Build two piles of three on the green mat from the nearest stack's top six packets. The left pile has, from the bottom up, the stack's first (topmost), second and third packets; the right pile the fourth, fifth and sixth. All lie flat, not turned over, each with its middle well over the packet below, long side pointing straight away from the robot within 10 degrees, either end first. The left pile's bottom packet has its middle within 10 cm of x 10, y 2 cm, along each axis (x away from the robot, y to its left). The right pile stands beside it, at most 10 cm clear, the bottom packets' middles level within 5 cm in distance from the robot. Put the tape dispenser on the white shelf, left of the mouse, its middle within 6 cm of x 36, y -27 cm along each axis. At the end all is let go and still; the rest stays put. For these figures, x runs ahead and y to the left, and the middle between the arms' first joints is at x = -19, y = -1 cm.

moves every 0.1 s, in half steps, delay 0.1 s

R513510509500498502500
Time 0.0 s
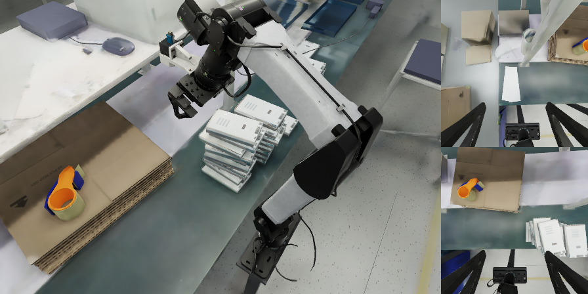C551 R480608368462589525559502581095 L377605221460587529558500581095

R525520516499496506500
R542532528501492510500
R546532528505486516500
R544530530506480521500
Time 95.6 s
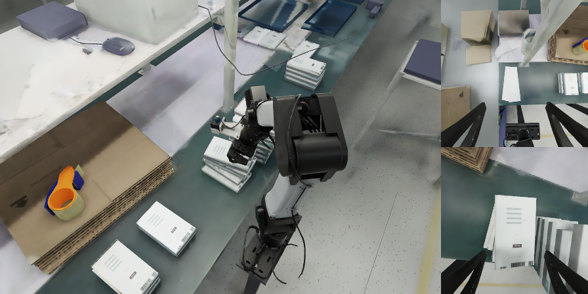C551 R510675391470591530536482591093 L377605221460587529558500581094

R494516503
R485534507
R481542512
R479544512
R485530509
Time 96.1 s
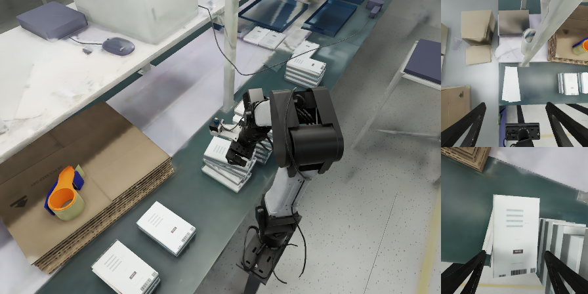C551 R508680392470591528535483592093 L377605221460587529558500581094

R491524513506504499500
R497520516504504498500
R497518512
R499520506
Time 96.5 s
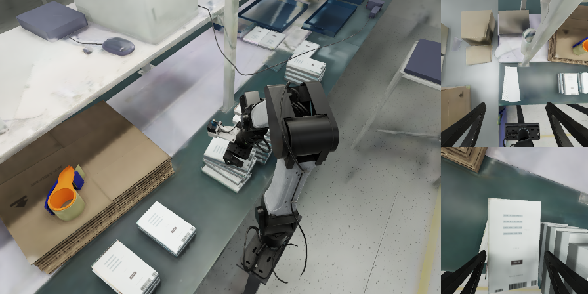C551 R507683394470591529536483592093 L377605221460587529558500581094

R499516508
R498518504496502502500
R498522498488502503500
R496520496483502507500
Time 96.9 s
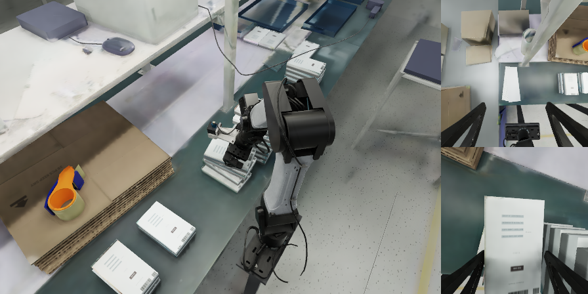C551 R507686394470591527536484592094 L377605221460587529558500581094

R494512495481502510500
R497506492485502509500
R497504490490500505500
R495504488494500503500
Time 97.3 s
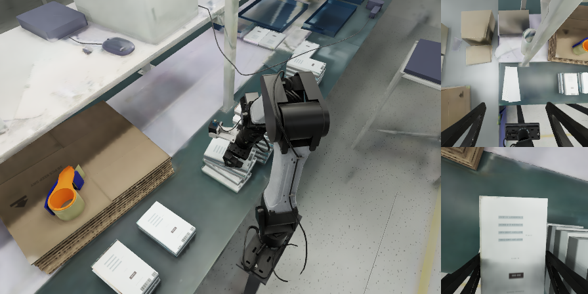C551 R506688395467592521537492593094 L377605221460587529558500581094

R497504490
R497504494
R497504494
R499504494
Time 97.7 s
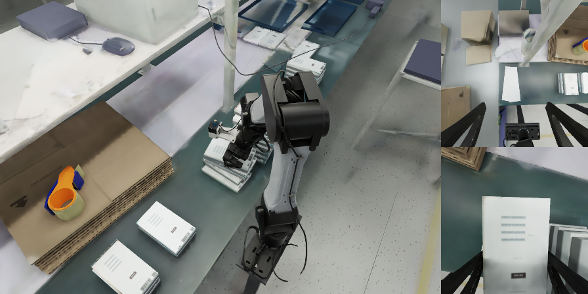C551 R506688395467592520537493593094 L377605221460587529558500581094

R499502494
R498502496
R498502496
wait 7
R502502498498500500494
R502500498498500500494
R500500500500500500488
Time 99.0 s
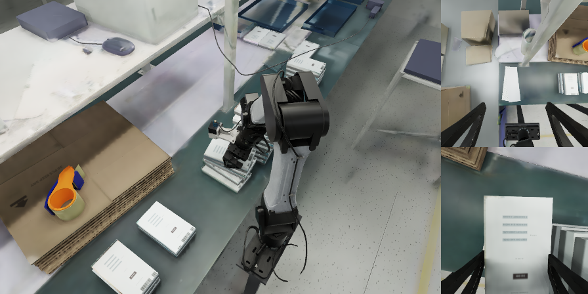C551 R506688394466592519537494593090 L377605221460587529558500581094

R498500500500500500488
R500500498498500500488
R500500498498500500494
R500500498498500500494
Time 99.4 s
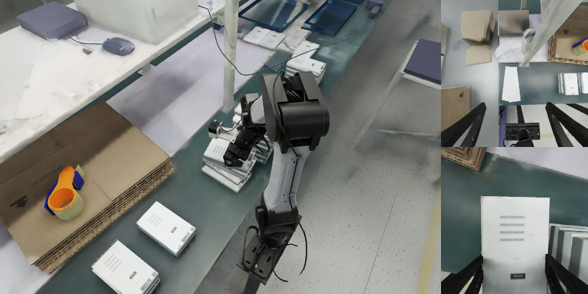C551 R506688394466592520537494593085 L377605221460587529558500581094

R500490496498500500494
R503480494498500500504
R503466490
R505454490
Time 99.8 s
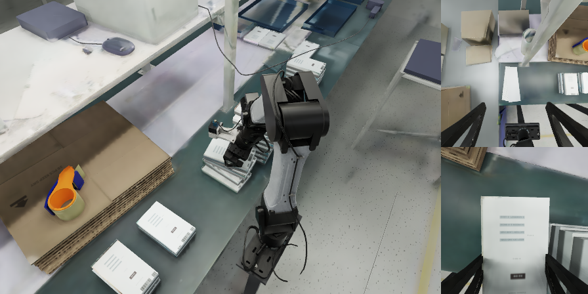C551 R506688394466592519537495593085 L377605221460587529558500581094

R502456496
R499462510508498501500
R498470522512500501500
R498472526514500501500
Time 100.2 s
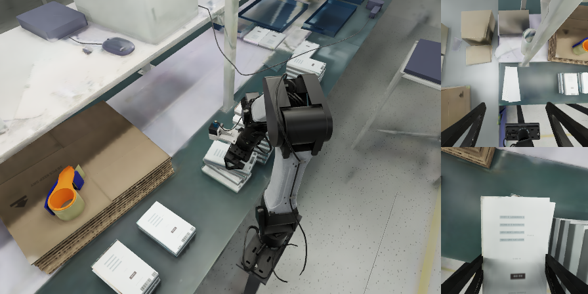C551 R507686389467594513537501593085 L377605221460587529558500581094

R497472530516500501500
R497472530516498501500
R498474528516500501500
R498482524512500501500
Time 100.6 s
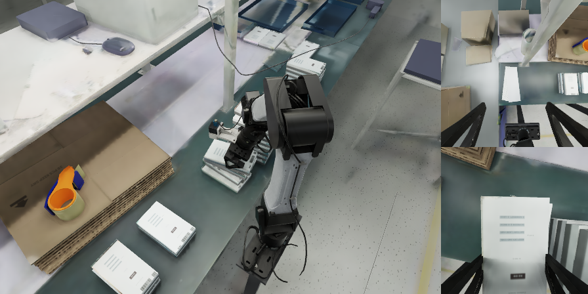C551 R507684390467593515537499593085 L377605221460587529558500581094

R499492514506500501500
R499498508
R500500504
hold
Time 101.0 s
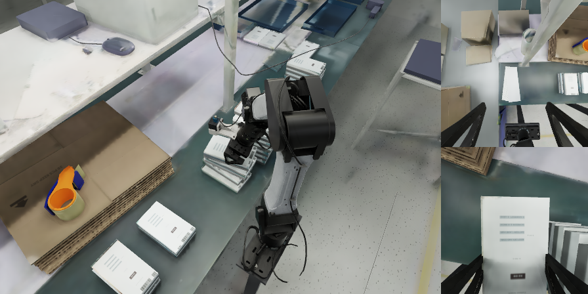C551 R506682392466592518537495593085 L377605221460587529558500581094

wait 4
R487502487
R472502471
R456502454500504500500
R443502435500508500500
R440502430500514500500
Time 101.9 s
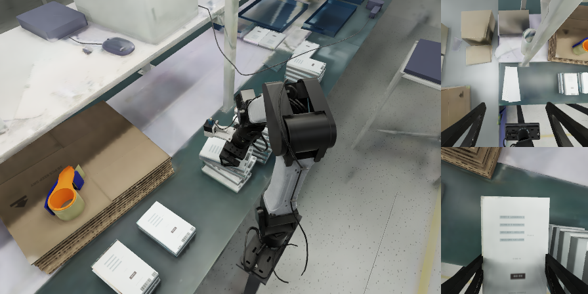C551 R502682389466592519536495593085 L377605221460587529558500581094

R441502437500518500500
R445502441500520502500
R449502443500522502500
R451502441502524500500
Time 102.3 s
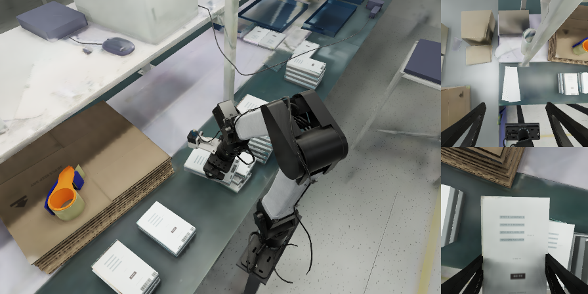C551 R490682377465592519538495592085 L377605221460587529558500581094

R451502443502524500500
R453502442502524500500
R455502444502526500500
R457500442504526500500
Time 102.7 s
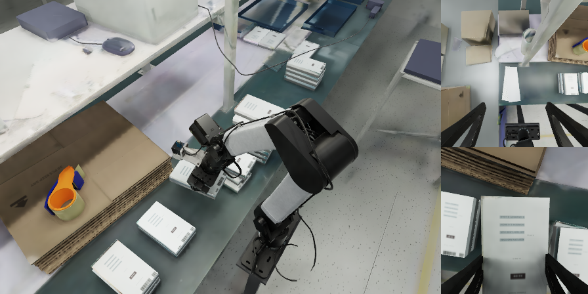C551 R480681366466592520542496591085 L377605221460587529558500581094

R459500442504526502500
R461500444504528502500
R461500446506528503500
R461500446506528503500
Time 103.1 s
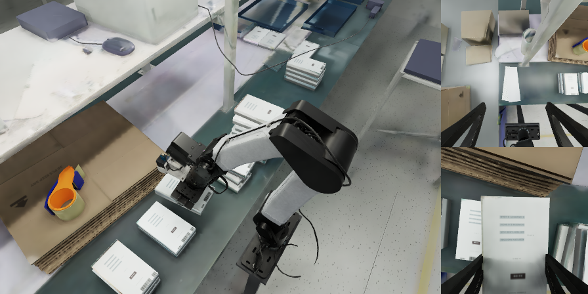C551 R472681354467592520545497589085 L377605221460587529558500581094

R456500448506528503500
R452500454508528503500
R450498453508528503500
R457512464508524503500
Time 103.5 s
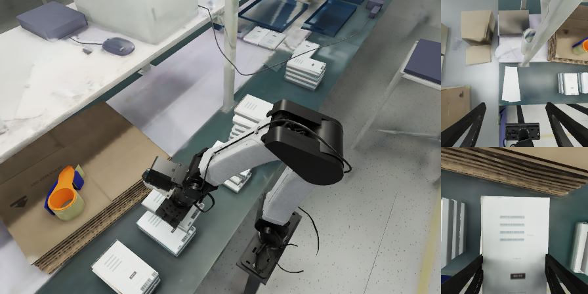C551 R464682342468592521550497587085 L377605221460587529558500581094

R466524475508522501500
R479526490508518501500
R484526505510514503500
R485522515509510507500
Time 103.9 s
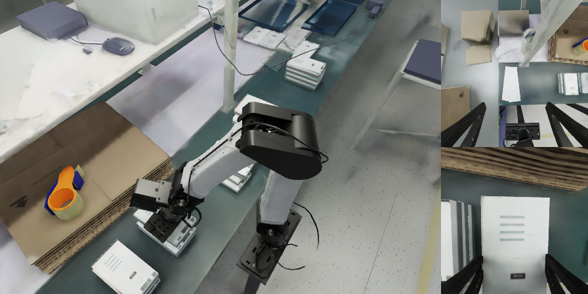C551 R459686335471593522555497583085 L377605221460587529558500581094

R486524517511508507500
R493524515510506505500
R501524516510506503500
R505522510508504501500
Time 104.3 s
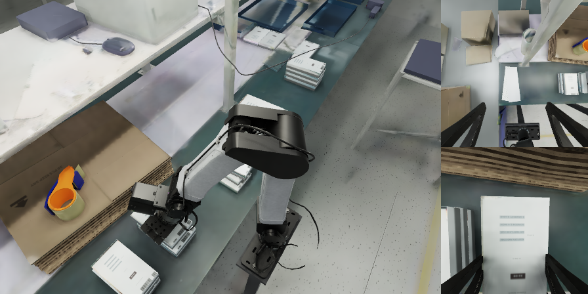C551 R457689335469592523557498582085 L377605221460587529558500581094

R509522507506502499500
R512522505504500496500
R514524501
R514520501
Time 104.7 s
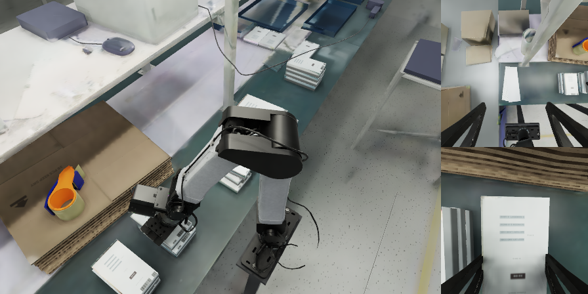C551 R456691335469592523557498582085 L377605221460587529558500581094

R514516503
R512512503
R510512503
R512512503
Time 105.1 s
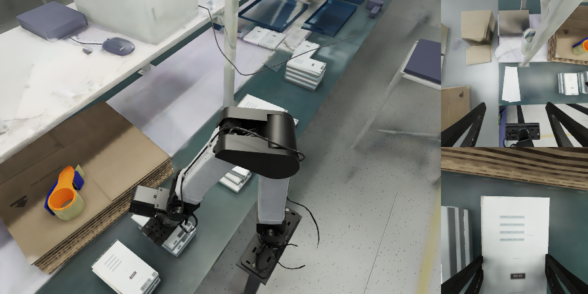C551 R456692335469592523557498582085 L377605221460587529558500581094

R512512503
R512508503
R506504503
R502500504
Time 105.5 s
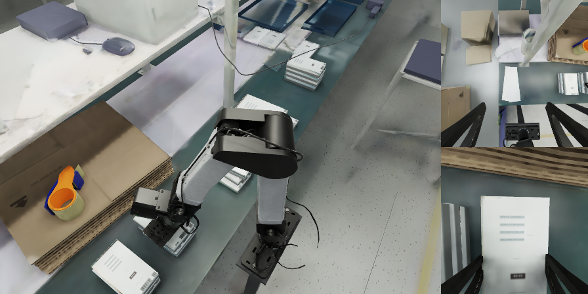C551 R458694335470592523556497583085 L377605221460587529558500581094

R502500504
R502500504
hold
hold
